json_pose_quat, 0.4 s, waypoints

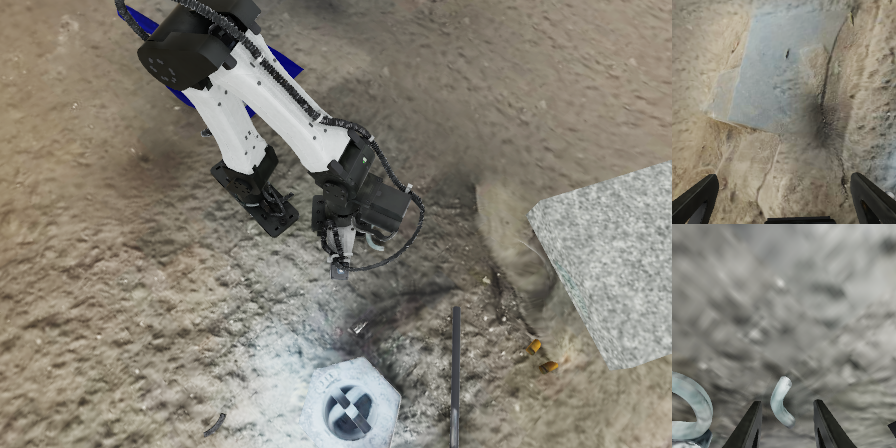R -67 -227 13, 1 -3 -100, 71 -71 3, 36. L 280 439 308, 46 -2 -89, -2 -100 1, 94. Camera 151 -13 772, -27 -28 -92, -72 69 0
{"right": {"position": [-0.067, -0.227, 0.013], "rotation": [0.016, 0.924, 0.383, -0.002], "gripper": 0.036}, "left": {"position": [0.280, 0.439, 0.308], "rotation": [0.008, 0.972, -0.009, 0.235], "gripper": 0.094}}

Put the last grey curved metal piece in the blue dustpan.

{"right": {"position": [-0.067, -0.223, 0.013], "rotation": [0.009, 0.925, 0.379, -0.001], "gripper": 0.000}, "left": {"position": [0.279, 0.439, 0.309]}}
